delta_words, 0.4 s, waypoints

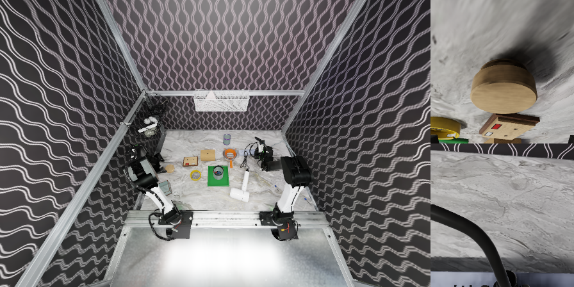R 333 833 600, -6 46 88, 100 -1 7, 23. L -373 803 442, 38 91 17, -41 0 91, 92. Camera 887, -1 78 63, 100 1 0

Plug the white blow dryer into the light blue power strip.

R right 1 up 8 away 3 tipaway 1 cw 1 close 11 L right 0 tipaway 0 open 1
